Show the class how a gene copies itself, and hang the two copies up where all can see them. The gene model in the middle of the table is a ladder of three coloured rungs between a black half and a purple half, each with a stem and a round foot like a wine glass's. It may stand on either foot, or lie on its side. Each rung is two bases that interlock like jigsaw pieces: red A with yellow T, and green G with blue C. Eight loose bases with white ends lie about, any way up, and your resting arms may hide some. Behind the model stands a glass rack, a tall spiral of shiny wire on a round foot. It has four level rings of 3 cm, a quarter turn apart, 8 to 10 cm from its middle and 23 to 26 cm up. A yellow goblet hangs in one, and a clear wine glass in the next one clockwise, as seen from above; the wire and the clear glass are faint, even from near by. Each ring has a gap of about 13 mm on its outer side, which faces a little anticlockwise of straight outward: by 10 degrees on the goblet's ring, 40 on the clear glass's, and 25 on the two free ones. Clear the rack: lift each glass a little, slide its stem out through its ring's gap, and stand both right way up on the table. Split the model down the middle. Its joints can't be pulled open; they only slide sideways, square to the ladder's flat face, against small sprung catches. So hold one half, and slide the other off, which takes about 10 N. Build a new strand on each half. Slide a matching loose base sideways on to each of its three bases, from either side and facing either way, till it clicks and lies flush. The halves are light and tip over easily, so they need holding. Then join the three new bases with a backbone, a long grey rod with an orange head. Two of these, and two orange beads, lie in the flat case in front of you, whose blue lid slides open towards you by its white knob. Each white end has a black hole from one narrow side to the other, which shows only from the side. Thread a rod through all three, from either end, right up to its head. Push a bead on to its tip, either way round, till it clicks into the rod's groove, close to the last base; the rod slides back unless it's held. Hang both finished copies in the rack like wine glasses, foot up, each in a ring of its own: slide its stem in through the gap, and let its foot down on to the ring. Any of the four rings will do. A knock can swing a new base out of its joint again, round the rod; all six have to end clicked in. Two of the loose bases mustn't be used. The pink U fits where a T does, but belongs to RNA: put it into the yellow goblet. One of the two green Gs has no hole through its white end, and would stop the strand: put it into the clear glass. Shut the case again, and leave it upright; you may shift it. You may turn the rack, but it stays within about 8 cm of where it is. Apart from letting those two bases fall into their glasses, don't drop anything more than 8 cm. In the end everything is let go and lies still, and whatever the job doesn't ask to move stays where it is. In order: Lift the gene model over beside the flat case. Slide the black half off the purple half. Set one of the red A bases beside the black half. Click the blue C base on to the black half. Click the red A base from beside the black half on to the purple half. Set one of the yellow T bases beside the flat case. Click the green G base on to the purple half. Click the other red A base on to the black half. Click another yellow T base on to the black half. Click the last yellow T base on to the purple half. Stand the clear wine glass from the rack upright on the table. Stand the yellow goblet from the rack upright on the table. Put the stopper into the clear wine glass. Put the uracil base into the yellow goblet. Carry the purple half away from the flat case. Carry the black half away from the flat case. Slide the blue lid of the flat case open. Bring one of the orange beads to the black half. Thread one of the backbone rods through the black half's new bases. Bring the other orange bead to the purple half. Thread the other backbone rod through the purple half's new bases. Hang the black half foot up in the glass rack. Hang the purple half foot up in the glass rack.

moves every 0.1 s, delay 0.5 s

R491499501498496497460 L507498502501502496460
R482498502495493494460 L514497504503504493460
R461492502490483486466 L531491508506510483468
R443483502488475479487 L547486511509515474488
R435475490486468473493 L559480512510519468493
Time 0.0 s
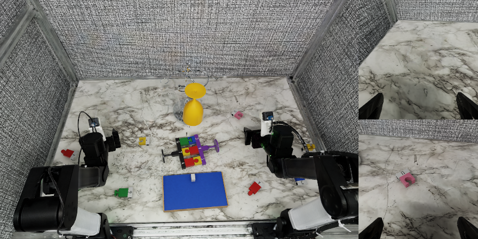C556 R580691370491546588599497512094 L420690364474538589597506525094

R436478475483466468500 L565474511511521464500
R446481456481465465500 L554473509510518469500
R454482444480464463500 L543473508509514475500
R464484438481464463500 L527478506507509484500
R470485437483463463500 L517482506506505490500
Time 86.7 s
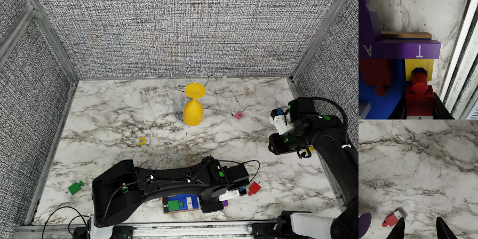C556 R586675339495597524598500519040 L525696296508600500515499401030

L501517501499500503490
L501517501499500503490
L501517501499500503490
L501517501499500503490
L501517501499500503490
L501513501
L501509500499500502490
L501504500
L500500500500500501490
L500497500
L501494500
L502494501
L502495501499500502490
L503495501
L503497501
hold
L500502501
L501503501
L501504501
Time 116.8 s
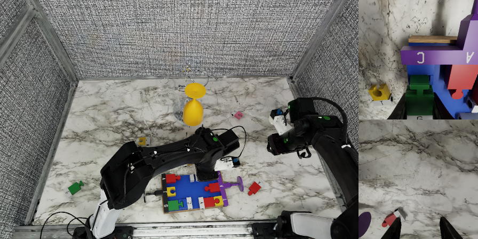C556 R586676339495597524598500519049 L523695321507600503514502401030

L498516497
L498516497
L497516497
L498516497
L498516497
L497516497
L498512497
L498508498499500501490
L499503498
L500498499
L500495499500500500490
L500494499
L496497497499500502490
L494498495498500503490
L495498496
L496499496
L497500497
L498500497
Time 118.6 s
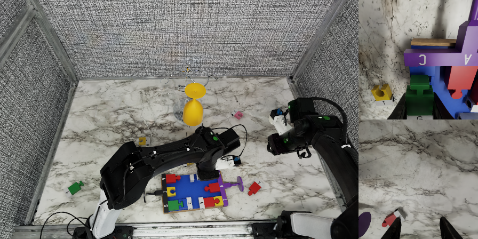C556 R586676339495597524598500519049 L524694321508600503514502401030

L498500498
L498500498
L499500498
hold
hold
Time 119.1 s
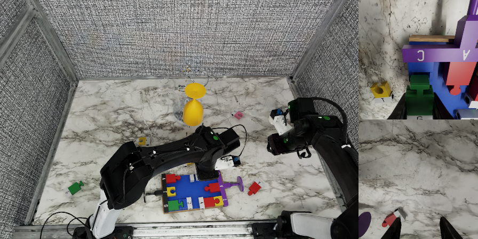C556 R586676339495597524598500519049 L523694321507600502514501401030

hold
hold
L499501499
L499501499
L499502499
L499501499
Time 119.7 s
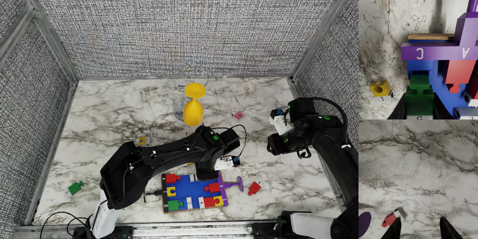C556 R586675339495597524598500519049 L522694320506600502514501401030

L499501499
L499501499
L499502499
L499501499
L499502499
L498501498
L499501499
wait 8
L502498500
L502498500
L502498501
L502498502
L502498502
L502498501
L503498501
L502498501
L502498502
L502498502
L502498501
hold
hold
hold
hold
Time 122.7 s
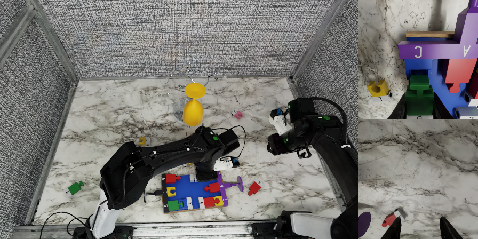C556 R586675339495597524598500519049 L522694320506600502514501401030

L500503499
L499505499
L499507499
L498510499
L497515498
L496518498
L495517498
L497517498
L497518498
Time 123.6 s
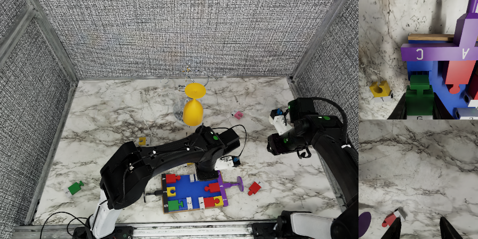C556 R586675339495597524598500519049 L523694320507600502514501401030

L497520498
L497518498
L497515498
L497515498
L497515498
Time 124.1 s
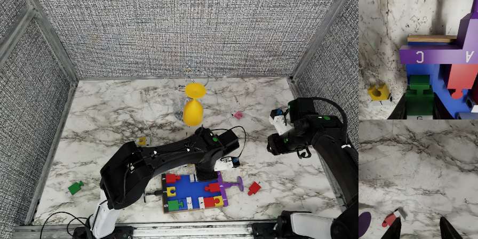C556 R586675339495597524598500519049 L523696320507600502514501401030

L496515498
L496515498
L496515498498500503490
L497515498498500503490
L497515498
L497515498
L497511498499500502490
L498507498
L499502499499500501490
L499497500
L499494499500500500490
L500492499
L498494498499500501490
L496494499499500502490
L496495498
L496496498
L497497498
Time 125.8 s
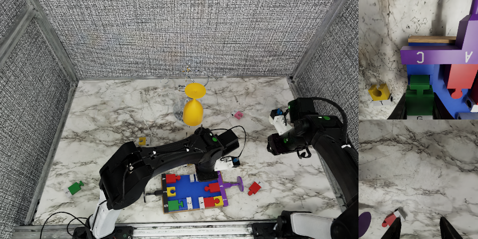C556 R586675339495597524598500519049 L523695321508600503514502401030

L497497499
L498497499
L498497499
L499497499
L499498500
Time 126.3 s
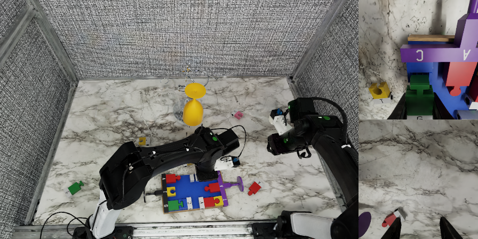C556 R586675339495597524598500519049 L523694320507600502514501401030

hold
hold
hold
hold
hold
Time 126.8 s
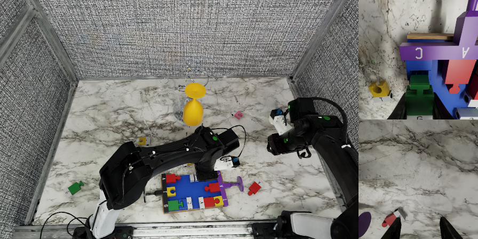C556 R586675339495597524598500519049 L522694320506600502514501401030

L500501500
L500503500
L500506500
L500508500
L499511500
L498514499
L498517499
L498517499
L498517499
L498517499
L498518499
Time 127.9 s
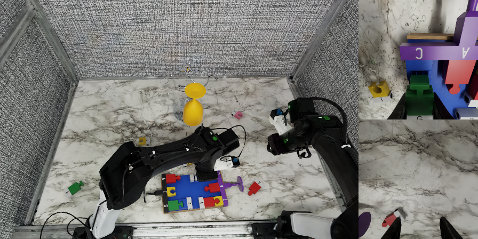C556 R586675339495597524598500519049 L522695320507600502514501401030

L498514499
L497510499499500503490
L497510499498500503490
L497510499498500503490
L498510499
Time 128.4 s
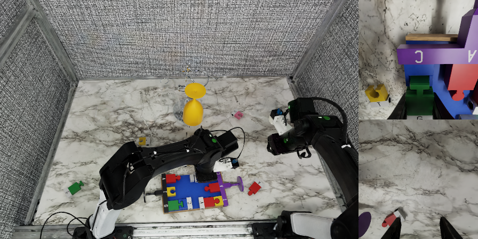C556 R586675339495597524598500519049 L522697320507600502514501401030

L499509499
L499509499
L499509499
L499508499
L499505499
L499502500
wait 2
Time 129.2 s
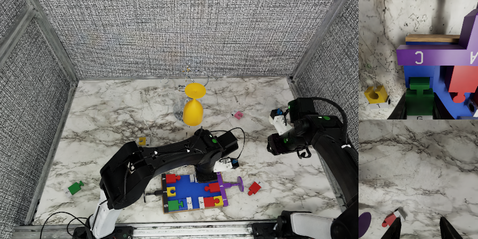C556 R586675339495597524598500519049 L522698320507600502514501401030

L500501499500500500514
L500501499500500500511
L500501499500500500510
L499501500
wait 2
L499500499
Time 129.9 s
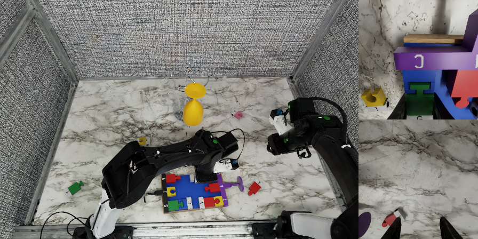C556 R586675339495597524598500519049 L522699320506600501514501401035

L499499499
R499501499500499499500 L499493499
R498501499500498499500 L499487500
R495503495499488497500 L499480500
R491506491498478495500 L500473501
R486510485497465492500 L501469501
R483514479496456490500 L501467500
R483515474496450489500 L497469503501499499500
R484514473496447489500 L493470507501497499500
R485513474496446489500 L484481520501494499500
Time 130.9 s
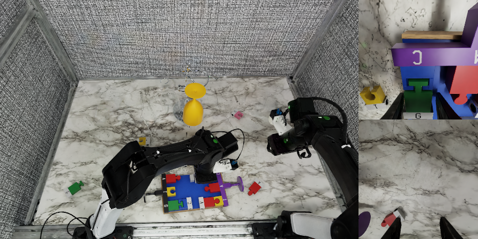C556 R586676339495597524597499526049 L522697320504600500514500401040

R486513473496445489500 L476491534501490499500
R488514472496445490500 L473503545501489499500
R490513471496445490500 L474514548501491499500
R491513471495445491500 L483518537501495500500
R491513470495444491500 L490520526
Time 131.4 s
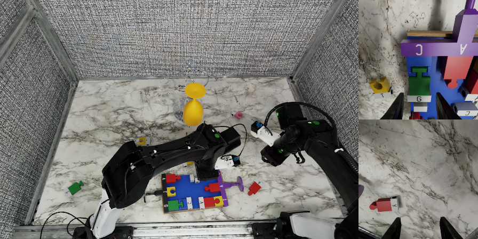C556 R579680333495598518572491569049 L521692321503600500515499401040

R493513470494444492500 L497513513
R495513469494444492500 L501504506
R497514470494446493500 L501499504
R498516469493448493500 L501498502
R500521474494459495500 L500498502
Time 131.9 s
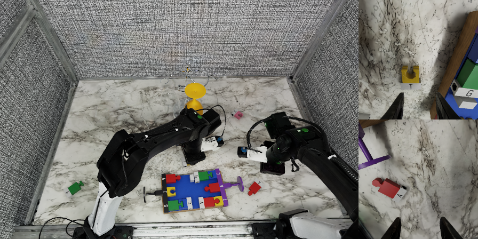C556 R573684325496599512513488599049 L511696337503600500530499405040

R501526479495468496500 L500498502
R502525486496480497500 L500499502
R501521493498488499500 L500499501
R500513497500493499500
R500509496499496499500
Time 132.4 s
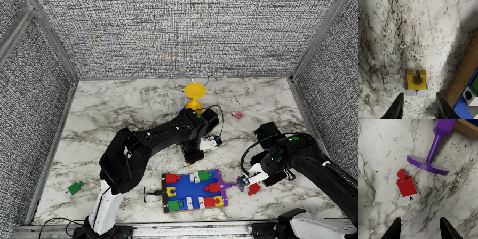C556 R570689316498600506450494587049 L511698339503600500529499404040

R501506495499497499500
R501505494498497499500
R502505493497498499500
R502505492497498499500
R502504492497498499500
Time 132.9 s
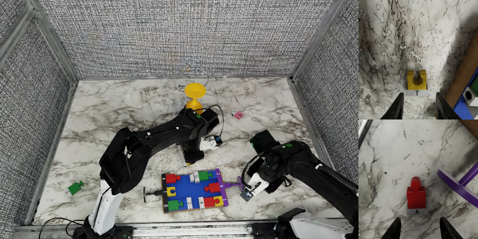C556 R570696312500600503434497575049 L511698339503600500528499404040

R501503494
R501501496
R501500497
R501500498
R501500498
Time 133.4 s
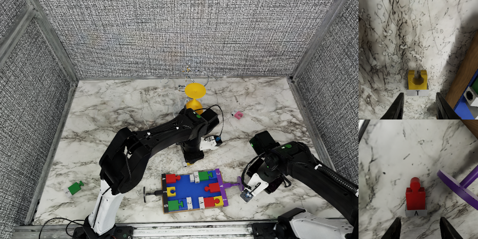C556 R570697312500600503433498574049 L511698339503600501528500404040

R501500498
hold
hold
hold
hold
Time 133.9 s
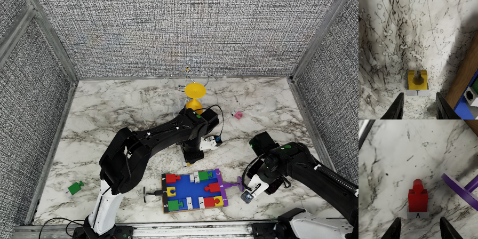C556 R570697312500600503432498573049 L511698339503600501528500404040

hold
R500508500
R500515499
R499517500
R497515505
R496511509504500502500
R496510509504500502500
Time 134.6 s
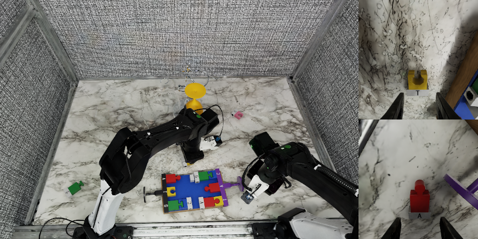C556 R571697311501600501432499573049 L511698339503600501528500404040

R496509508504500502500
R496506508504500502500
R496508507503500501500
R496510507503500501500
R496508507503500501500
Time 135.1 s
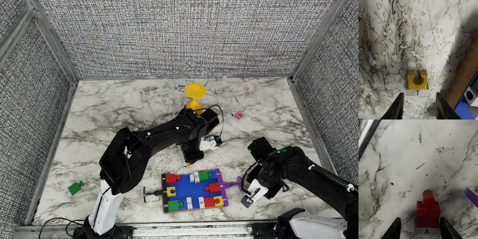C556 R572703309502600499432502573049 L511698339503600501528500404040

R496505507504501502500
R496502507503501502500
R497501506503501501500
R497500506503501501500
R497499506503501501500
